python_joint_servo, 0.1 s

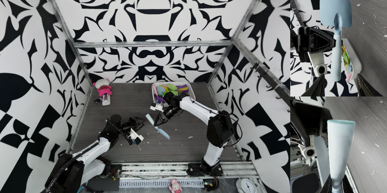R joints 32 106 86 -69 -55 -12, 226 -8 177, -41 71 -57, 48 -37 -80, 18. L joints -25 62 21 26 42 104, 237 70 182, 36 -91 -21, -3 21 -98, 56. Camera -118 63 895, 62 -1 -78, -1 -100 0
right.servo_j([0.550, 1.844, 1.495, -1.202, -0.952, -0.208])
right.gripper.move(0.018)
left.servo_j([-0.441, 1.088, 0.368, 0.458, 0.736, 1.817])
left.gripper.move(0.056)

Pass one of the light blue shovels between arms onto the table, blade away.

right.servo_j([0.553, 1.864, 1.512, -1.214, -0.985, -0.201])
right.gripper.move(0.000)
left.servo_j([-0.436, 1.077, 0.381, 0.460, 0.732, 1.819])
left.gripper.move(0.055)
